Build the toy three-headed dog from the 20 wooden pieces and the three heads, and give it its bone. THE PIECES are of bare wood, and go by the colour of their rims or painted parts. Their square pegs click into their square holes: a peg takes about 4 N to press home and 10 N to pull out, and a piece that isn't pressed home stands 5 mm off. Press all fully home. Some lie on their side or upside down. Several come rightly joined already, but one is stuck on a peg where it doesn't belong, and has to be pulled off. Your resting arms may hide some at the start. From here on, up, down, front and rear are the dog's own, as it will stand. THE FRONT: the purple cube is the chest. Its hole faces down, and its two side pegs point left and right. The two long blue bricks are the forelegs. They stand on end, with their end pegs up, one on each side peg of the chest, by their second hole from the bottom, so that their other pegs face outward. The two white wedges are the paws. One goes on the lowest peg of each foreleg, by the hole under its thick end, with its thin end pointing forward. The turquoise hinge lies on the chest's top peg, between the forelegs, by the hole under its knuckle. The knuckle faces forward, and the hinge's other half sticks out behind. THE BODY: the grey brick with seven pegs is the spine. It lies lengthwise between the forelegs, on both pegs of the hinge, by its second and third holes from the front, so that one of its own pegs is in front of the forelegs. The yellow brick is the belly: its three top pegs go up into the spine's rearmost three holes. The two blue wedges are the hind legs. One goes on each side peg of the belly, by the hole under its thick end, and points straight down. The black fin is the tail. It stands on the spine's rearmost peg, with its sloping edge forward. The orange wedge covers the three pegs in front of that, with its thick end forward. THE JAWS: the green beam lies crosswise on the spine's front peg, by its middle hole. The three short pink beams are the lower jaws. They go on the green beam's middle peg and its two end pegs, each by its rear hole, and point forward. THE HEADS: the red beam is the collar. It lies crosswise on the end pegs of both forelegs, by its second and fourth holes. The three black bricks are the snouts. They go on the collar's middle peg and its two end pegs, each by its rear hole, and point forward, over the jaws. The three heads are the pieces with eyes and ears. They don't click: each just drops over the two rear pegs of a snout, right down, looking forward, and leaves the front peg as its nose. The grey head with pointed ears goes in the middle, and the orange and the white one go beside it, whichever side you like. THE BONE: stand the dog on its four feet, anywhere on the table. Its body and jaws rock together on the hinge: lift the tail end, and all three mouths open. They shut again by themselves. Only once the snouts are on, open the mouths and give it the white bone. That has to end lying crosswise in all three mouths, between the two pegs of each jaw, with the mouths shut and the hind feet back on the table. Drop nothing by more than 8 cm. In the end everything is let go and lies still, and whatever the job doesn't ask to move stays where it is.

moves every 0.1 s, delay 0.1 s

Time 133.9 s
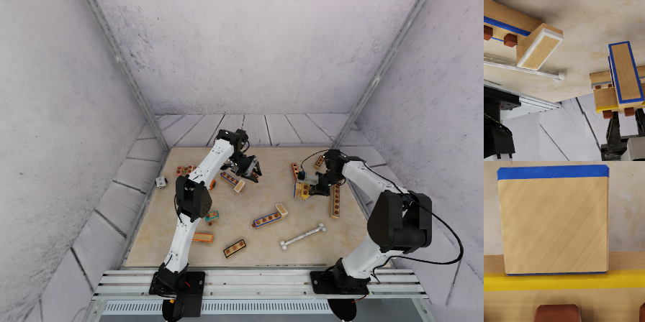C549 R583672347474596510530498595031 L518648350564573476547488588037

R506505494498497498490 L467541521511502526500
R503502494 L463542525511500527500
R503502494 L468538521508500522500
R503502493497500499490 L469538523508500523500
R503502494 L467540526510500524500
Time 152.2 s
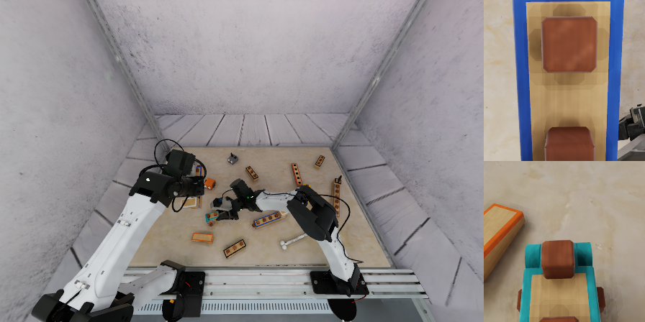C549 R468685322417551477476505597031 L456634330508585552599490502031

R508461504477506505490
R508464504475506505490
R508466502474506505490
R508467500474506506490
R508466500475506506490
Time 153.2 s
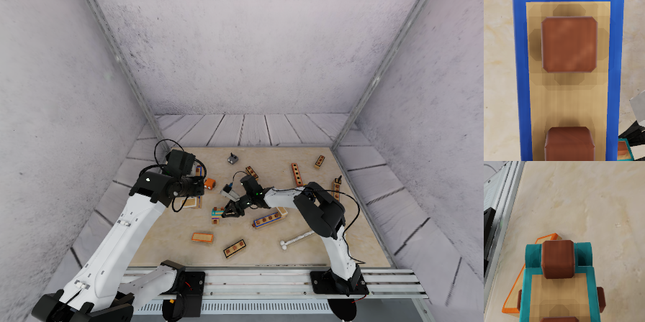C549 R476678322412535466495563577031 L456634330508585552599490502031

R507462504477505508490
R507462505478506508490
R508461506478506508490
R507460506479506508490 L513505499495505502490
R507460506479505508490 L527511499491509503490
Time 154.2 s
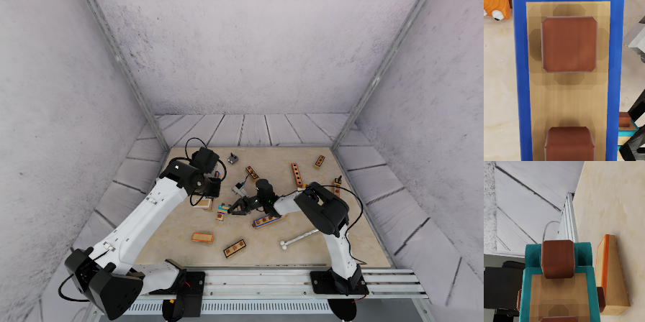C549 R483672322405512470505598521031 L471641330510593536599495485031

R505469507491504507490 L515507492493505504490
R505474506493503506490 L509508493495503503490
R504477505495503506490 L506508493497502502490
R504479506497503505490 L505508494497502502490
R503481507499503505490 L505510495497502502490
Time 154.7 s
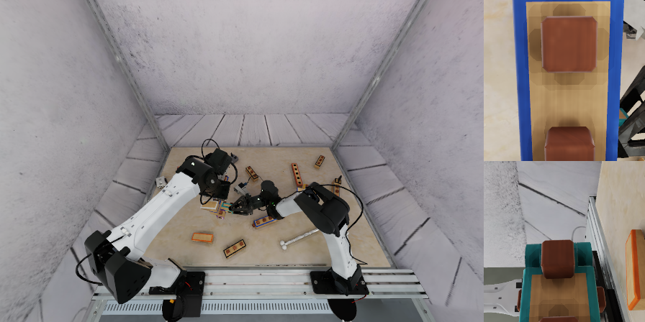C549 R485668322404505472504600504031 L477645328509596528597498477031

R503483507500503505490 L504510496497502502490
R503483508500504505490 L505510497498502502490
R504485508500504504490 L505509497498502502490
R504486508500504504490 L505508497498502502490
R503486508502503504490 L503506498
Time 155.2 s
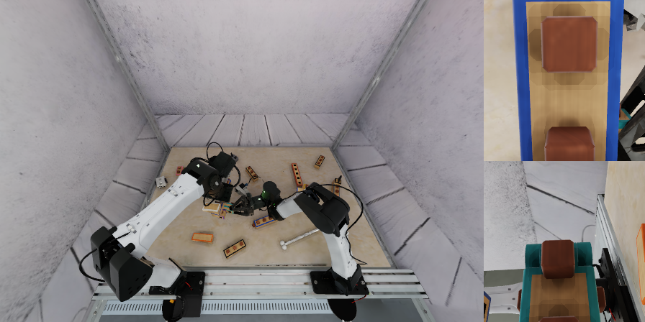C549 R486666321404503472504600498031 L479648327508596526597498475031

R502486508503503504490 L501504498
R501486508504503504490 L500502498
R501487508505503504490 L500502498
R501487508505503504490 L500502498
R501488507505502504490 L499502498
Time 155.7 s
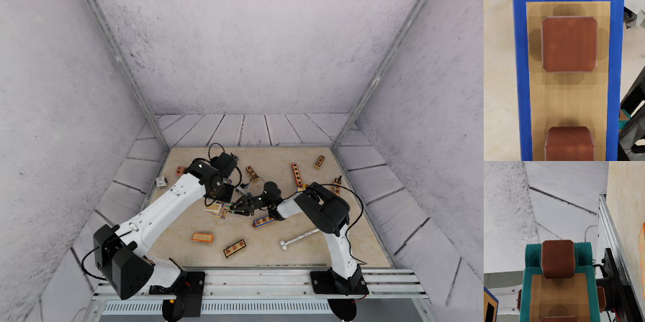C549 R486666322404502473503600496031 L480649327508597525597499474031

R500489505504502503490 L499502499
R499491503503501503490 L498501499
R499492502 L498501499
R499493501 L498500499
R499495501 L498500499
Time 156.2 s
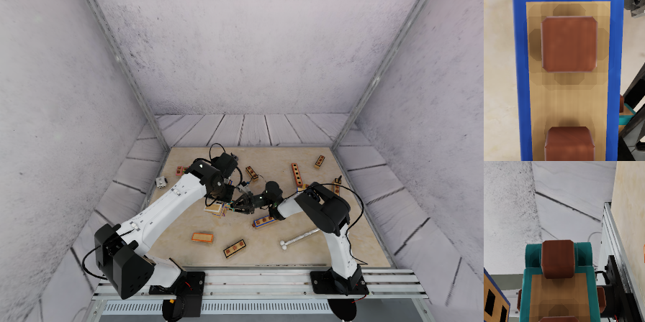C549 R487664323403500475500600499031 L480649327508597524596499474031

R499496501
R499498501
hold
hold
hold
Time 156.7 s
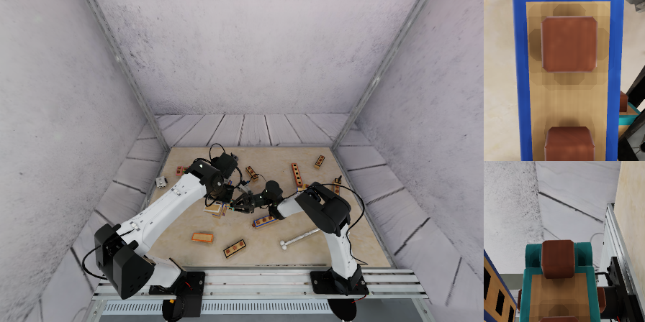C549 R486663324403500475500600500031 L480650326507597524597499474031

hold
R500499499498499499490 L501504501499499500490
R500498498 L501507502498498501490
R500498498 L501508503
R501499498 L501508503498499502490
R501502498 L501507502
R500503498 L502508502498500501490
R500502498 L502509502498500502490
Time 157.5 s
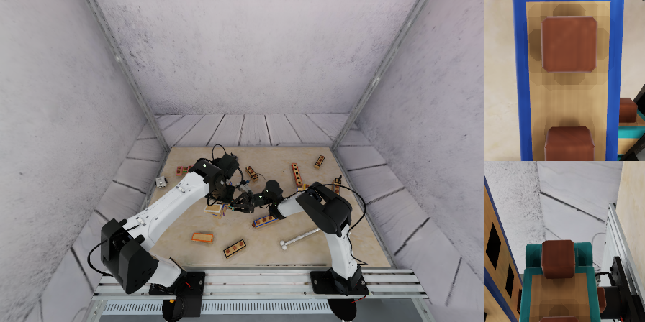C549 R486662324403500475500600499031 L480652327505598521597501475031

R501501498 L502508502
R501499498 L502506502
R500497498 L502504500502501498490
R500497499 L502503499506502495490
R500497499 L502503499505502495490
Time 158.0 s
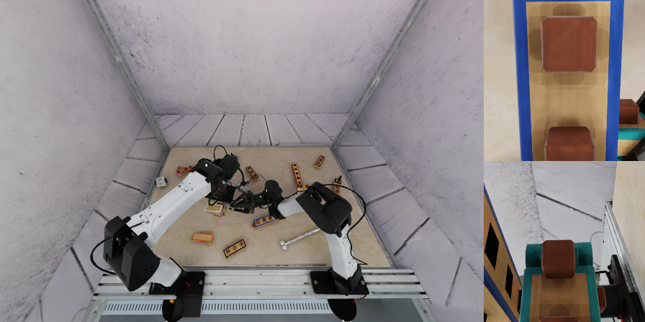C549 R486663324403501475502600496031 L480654327504598521597502475031

R500495499502500503490 L502501500504502496490
R500495499502500503490 L503501501
R500496499502500503490 L502503500
R500496499503499502490 L502504500
R500497499503499502490 L502504499
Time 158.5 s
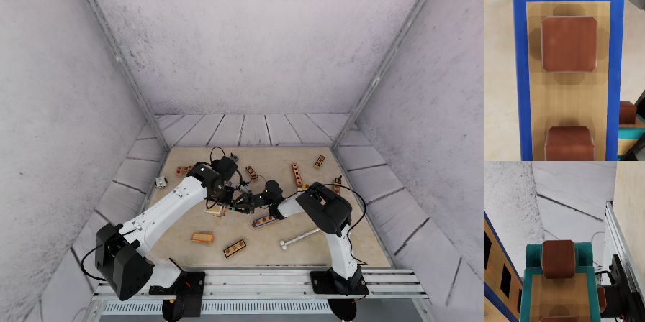C549 R486663324403501476502600495031 L480653327507596526597500475031

R500497499503499502490 L502505499
R500497499503499502490 L501505499
R500497499503499502490 L501504499
R499496499503499502490 L500503499
R500495499503499502490 L500502499
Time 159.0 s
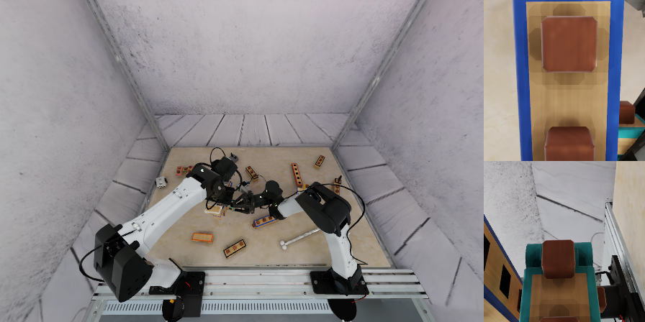C549 R487664324403501476502600495031 L480654327508596527597499474031

R500495499 L500502499
R500495500 L500503499
R499495500 L499503498
R499496500 L499503498
R499496500 L498503498
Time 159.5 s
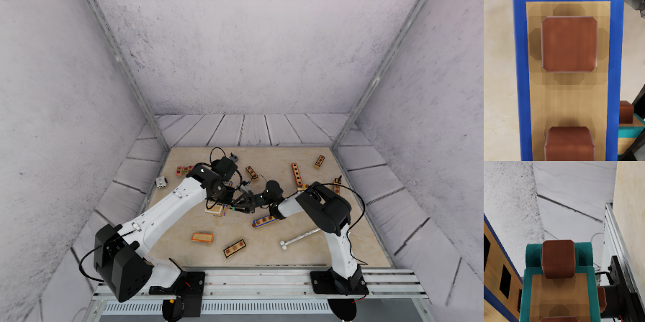C549 R487663324403500476501600496031 L480653327509596527596499474031

R499496500 L498504498
R499496500 L498504498
R499497500 L498499499495499501490
R499497500 L497494500493499500490
R499497500 L498494499493499500490
L498496499495499500490
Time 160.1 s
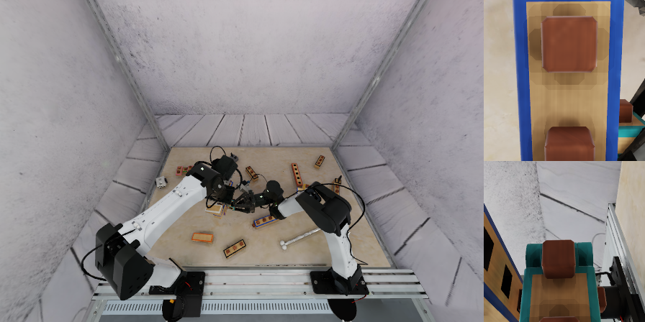C549 R487662324403499476499600499031 L481652327509596525596498474031

R499503501497500498490 L497500498496499500490
R500507501495501496490 L497500498
R500507501495501496490 L498501499
R500507501495501496490 L498502499
R500507501495501496490 L497502498
R500506501495501497490 L497502498
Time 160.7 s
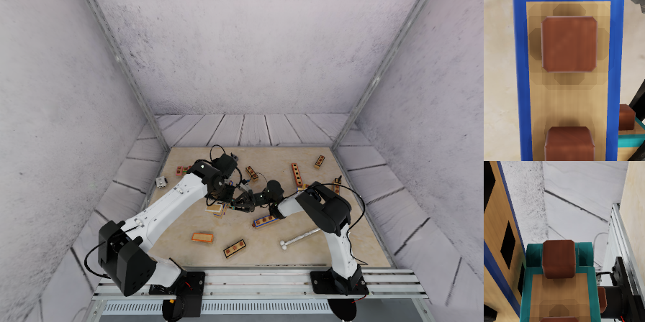C549 R487661324403498474497600501031 L481653327510597523596497474031

R500505501496501497490 L498500499
R500504501497501498490 L498499499
R500503501497501498490 L498499499
R500503501 L498498499
R500503501 L498498499
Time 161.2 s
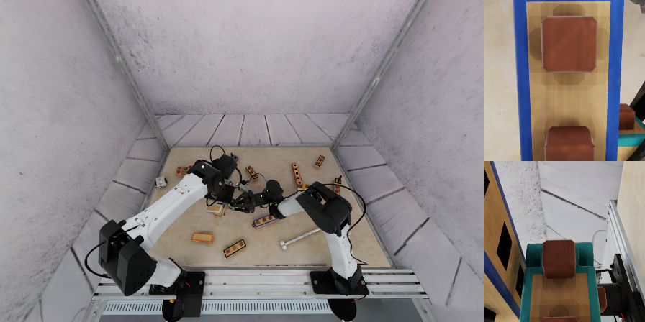C549 R487662324403499474499600499031 L481653327510597522596496474031

R500502501 L498498500
R500502501 L499497500
R500502501 L499497500
R500502501 L500497500
R500502501 L500497500
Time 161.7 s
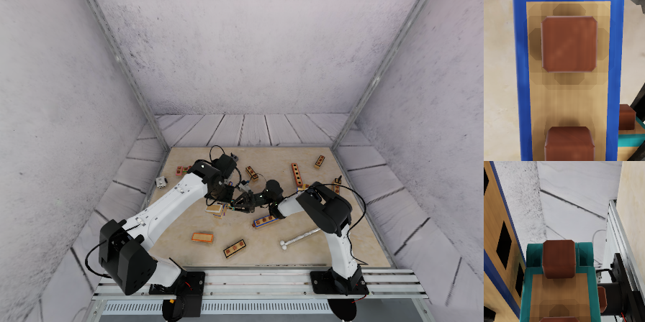C549 R487662324403499474500600498031 L480654327510597521597496474031

R501502501 L500497501
R501502501 L500498500
R501502501 L500498500
R501503501
R500503501
R500496502502501502490 L500514497500500501490
R500490503504502504490 L499527494500500502490
R500486504505502505490 L499535492499500503490
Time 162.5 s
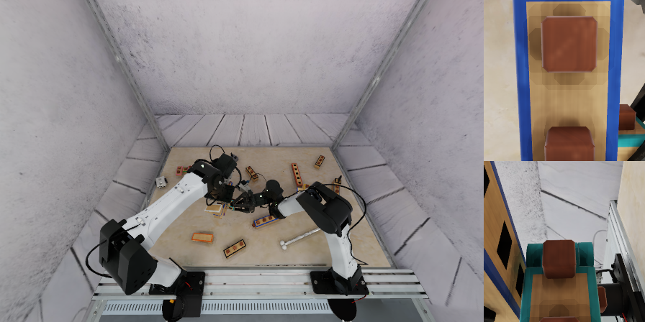C549 R487662324403500475500600497031 L480655328510597522597496474031

R499483503507501506490 L498533493499499503490
R498475503511500508490 L497529494498499504490
R498472504511500509490 L496527495497499504490
R498471504511500509490 L496525494496499505490
R498474503509500509490 L496516495497499505490
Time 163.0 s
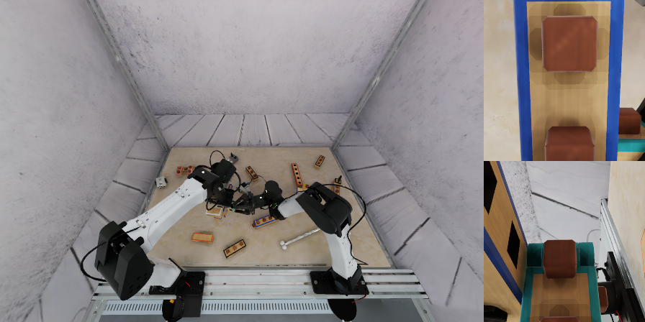C549 R487665323403502475504600495031 L480658327511597523597495474031

R498477503508500508490 L496509496497499504490
R498480503507500507490 L496504497498499504490
R498482502506500507490 L498500499499499503490
R499486502505500505490 L498499499499499503490
R499489502504499504490 L498498499499499503490
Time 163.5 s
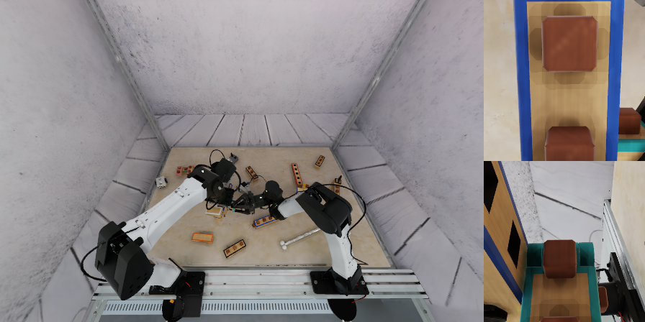C549 R487664323403501475502600495031 L480657327510597523597496474031

R499492502504499503490 L498497500
R499495501503499502490 L498495500
R499498501 L498494500501499501490
L499494500
L499495500
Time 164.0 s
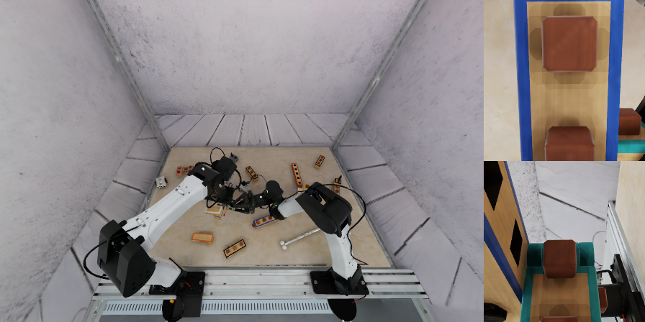C549 R487662323403500475500600497031 L480655327509597522597497475031

L499496500
L499497500
L499497500
L499497499
R500502500 L499498499
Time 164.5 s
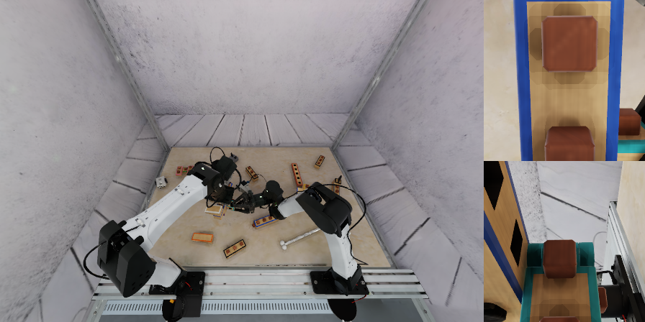C549 R486662323403499475500600498031 L480655327509597522597497475031

R500503499
R501503499
R501503499
R501503499
R501503499
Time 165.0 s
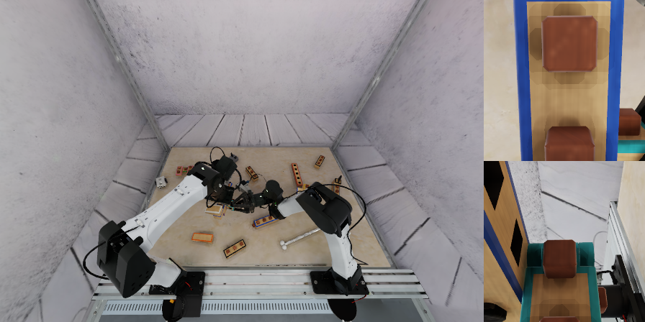C549 R486661323403499475500600498031 L480654327508597523597498475031

R501504500
R501504500
R501504500 L500500500500500500514
R501504500 L500501500500500500510
R501504500 L500501500499500500509
R500502500
L501501501
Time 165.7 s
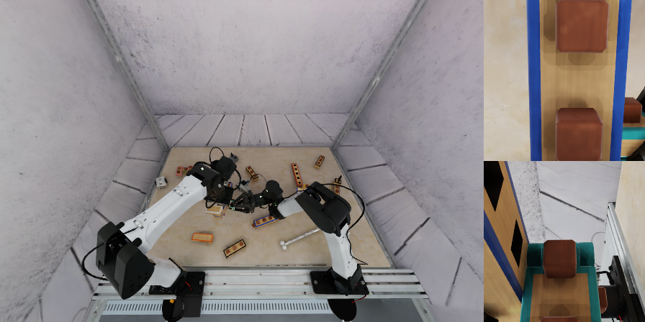C549 R486662324403499475499600500031 L479654326508597522597498476041

L501501502
L501492499
L502483496
L501474495
L500469494
L493466491502498499500
L487464489502496499500
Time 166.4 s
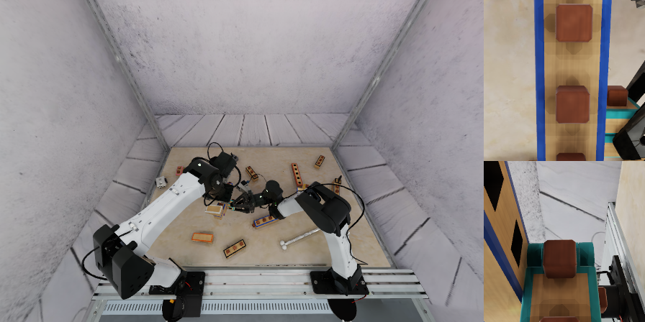C549 R486662324403499475500600499031 L479647326508597523597497476041

L473463484505492498500
L462464482508488497500
L455476480509485497500
L453490480509484498500
L461502484506486499500
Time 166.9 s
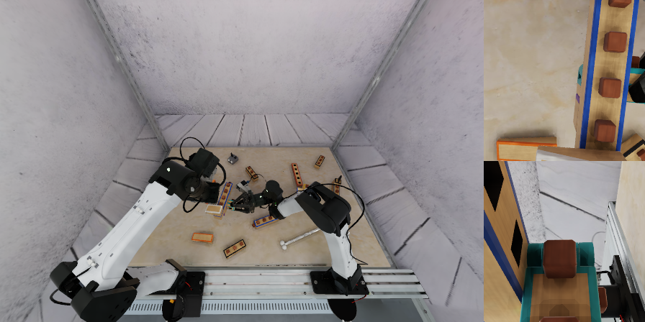C549 R486662324403499475500600499031 L468634319511594533599494486041

L465512489506487499500
L468517493507488499500
L470519495508489498500
L481509501508492499500
L488507506508495499500
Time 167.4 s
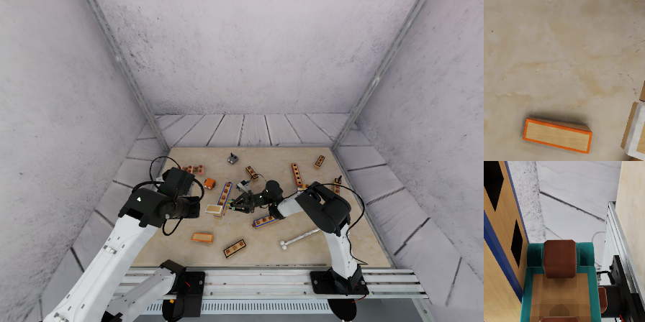C549 R486662324403499475500600499031 L453640310505592539600492504041

L492509508507497499500
L490513506505496499500
L491510505505497499500
L494506506506499499500
L496505506505500499500
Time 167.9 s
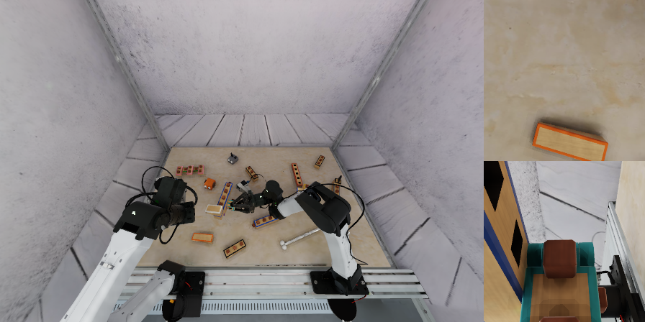C549 R486662324403499475500600498031 L448645309503590544599491511041

L498505506505500499500
L498504507504500499500
L498505506504500499500
L497503506504500499500
L499502506504501499500
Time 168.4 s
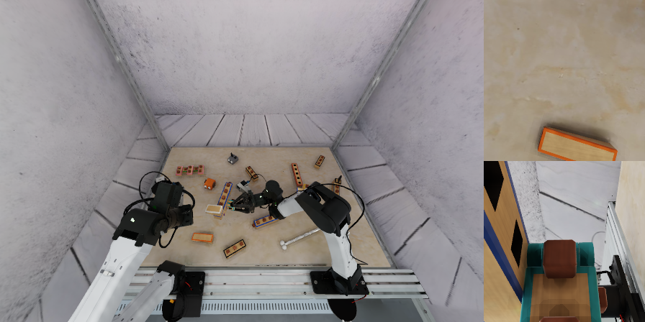C549 R486662324403499475500600498031 L446648308502589546599491513041

L501499507503502499500
L502498508503502499500
L503498507502502499500
L502498507503502500500
L502498507
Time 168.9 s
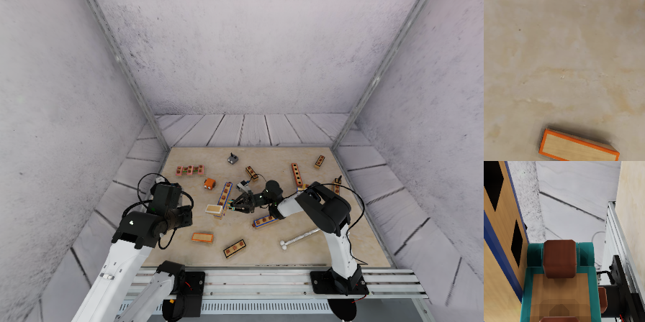C549 R486662324403499475500600498031 L446649308503588547599490513041

L502498506
L501499504
hold
hold
hold
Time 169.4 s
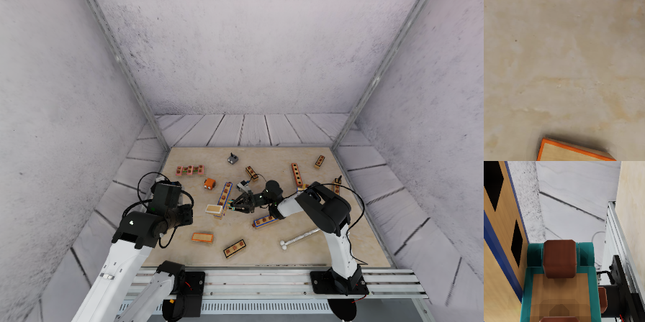C549 R486662324403499475500600498031 L446648310503587550599490511041

hold
R511490501505500495490
R522480502511501491490
R522478502512501492490
R528477503516500490490
R531490500515499486490
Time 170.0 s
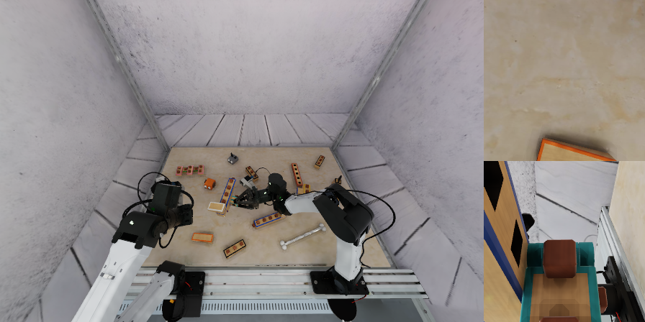C549 R491654325403507478505599509031 L446648310503587550599490511041

R537495499515499481490
R541488499518498481490
R543487497520498481490
R544490494519498480490
R545494492517498479490
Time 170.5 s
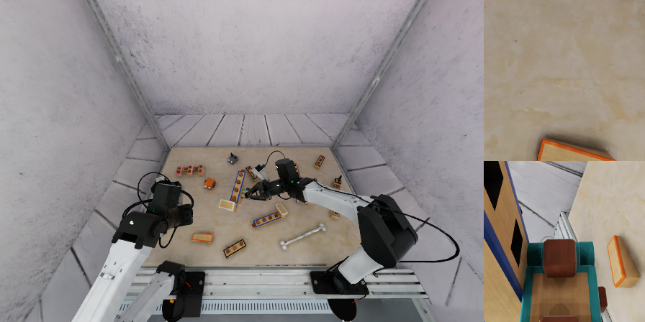C549 R505646328406529485523591533031 L446648310503587550599490511041

R545493492517498479490
R543492492516497480490 L515502501499506501500
R540490492516497482490 L530504503498512502500
R533491492512497485490 L536504504498514502500
R532491493512498486490 L537504508498514502500
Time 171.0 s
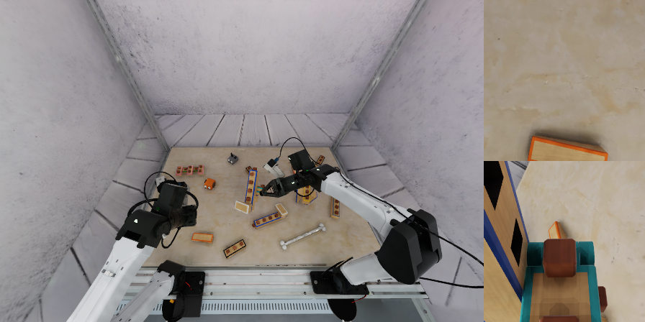C549 R520641328415553496543573553031 L452649310508588547600491501041

R533490495512498487490 L537502510500513502500
R530489496512498488490 L534499511502512502500
R530486497513498488490 L537497512503513502500
R530486496513498488490 L539496513504514501500
R528487496512499489490 L537495513504513501500
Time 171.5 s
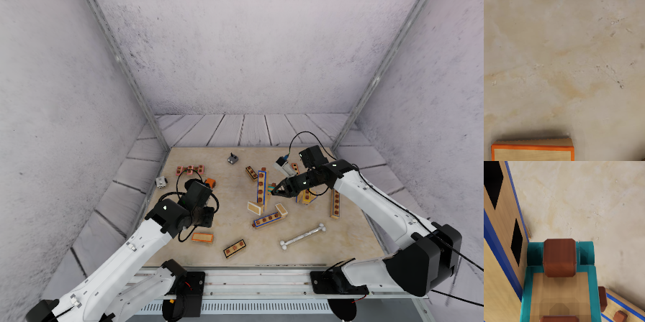C549 R531638329425566506553554565031 L466655310513592538598495481041

R529487497512499489490 L539498513503514501500
R530488498513499488490 L541499513503516501500
R528488499512499489490 L540499512503516501500
R529488499513499489490 L542500511503517501500
R530488498513499488490 L545501511503518501500
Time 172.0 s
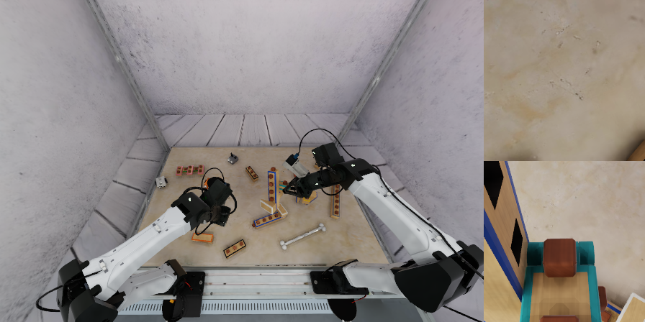C549 R542635329436574519559533573031 L480658313516593533593497462041

R527489498512499489490 L543501510502517500500
R528489499513499489490 L545503509501518500500
R529489500513499489490 L546503508501519500500
R527490500512500489490 L546503507501519499500
R528492500513500489490 L547505507501519499500
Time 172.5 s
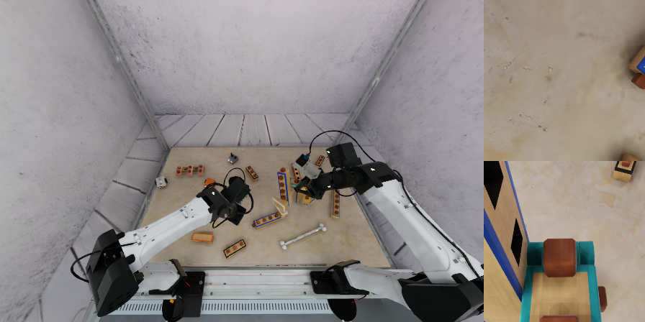C549 R553631330447578533563510577031 L494663316519594528582500443041

R528493500513499488490 L547506506500520500500
R528496500512500489490 L546505506500519500500
R528497501512500488490 L547507505500520500500
R528498502513499488490 L547509504500520500500
R526497505513499489490 L545509504500519500500
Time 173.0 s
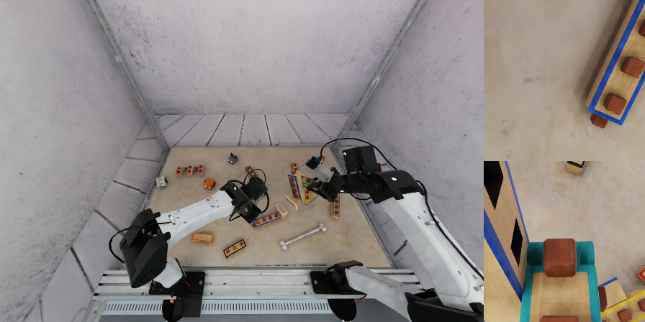C549 R564628329458578547562487577031 L509668319522595521568500427041

R527496506514499489490 L546511503499520501500
R527495507515499488490 L546512503499520501500
R526495507514499489490 L544512502499520501500
R525495507515499489490 L542516500498520502500
R526494508516499489490 L542518499498520502500
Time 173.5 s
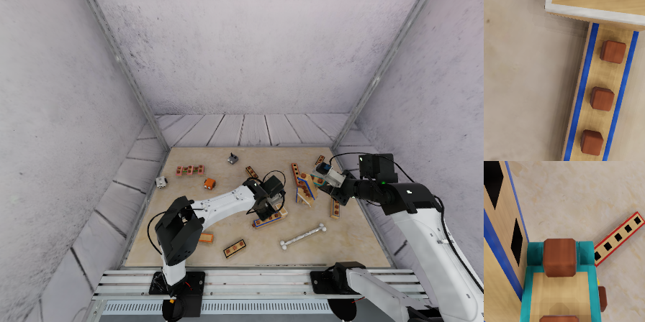C549 R575627330470574560559465573031 L526674322525596515550501414041

R525495508515499489490 L541518498497520503500
R527494509517499488490 L527513495497515502500
R526493510517498488490 L514507492497510502500
R524494509516498489490 L504501491498505501500
R514492509512497493490 L504499493498504501500
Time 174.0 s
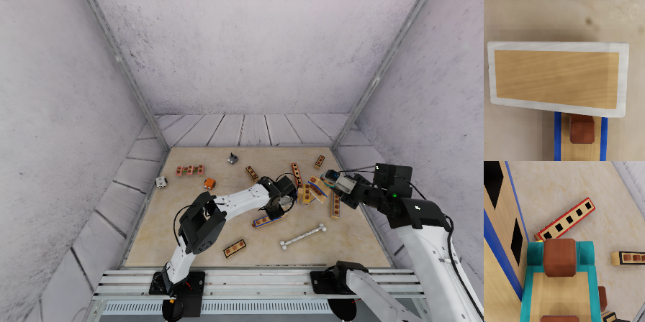C549 R586627330482566573553445564031 L536680323525596509535500406041

R508492509511496494490 L505499494499503500500
R506494509510496496490 L505499494
R508496507510497496490 L505500495
R508495507509498497490 L503501496
R506494507509497497490 L501502498
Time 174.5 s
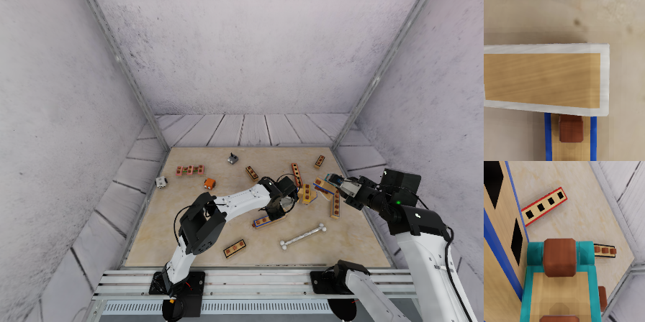C549 R592628331487560579547434558031 L537679322525596508533500405041

R505493507509497498490 L500503499
R506495506508497498490 L499503500
R504494506507497498490
R500494506506497499490
R498493506505497501490
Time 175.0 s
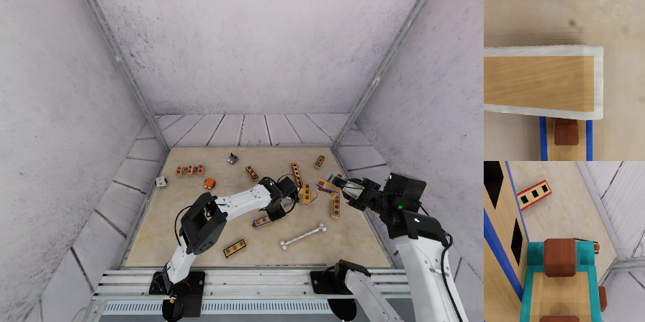C549 R596628331490556582543428554031 L537679322525597508532499405041

R497494505504498502490
R497494505503498502490
R498495504503498502490
R498496504502499502490
R499498503
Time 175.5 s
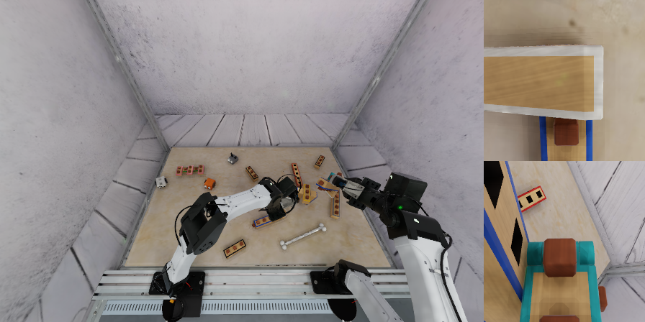C549 R595627332488553584542426553031 L537679322525597508532499405041

R499500502
hold
hold
hold
hold
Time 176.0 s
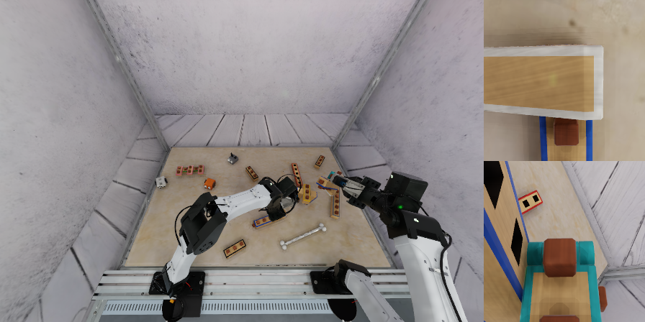C549 R595626333488552584543426552031 L537679322525597508532499405041

hold
L503510501500499500516
L505519502500499500516
L505523503500499501509
L505526502
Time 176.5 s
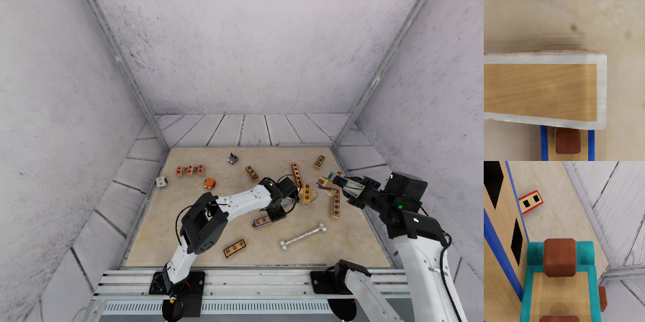C549 R595626333488552584543426552031 L538681322525596508532499405056

L506521502
L506517502
L505512501
L504512501
L503512501
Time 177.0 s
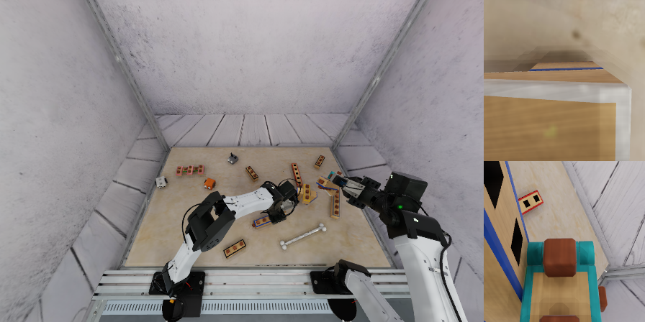C549 R595626333488552584543426552031 L539688323524597507532499405057

L503513501
L502514500
L502513500
L501509500
L501506500
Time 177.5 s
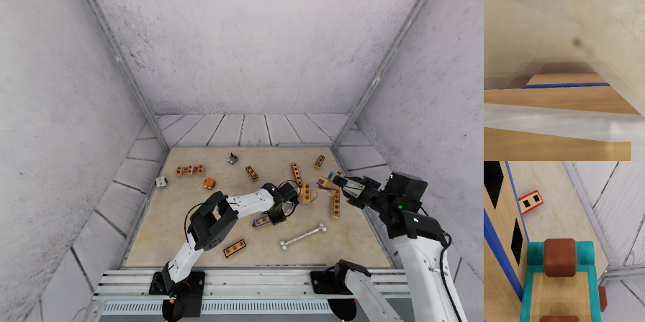C549 R595626333488552584543426552031 L540691323525597507532499405057

L500505500
L500505500
L500505500
L500504500
L499504500
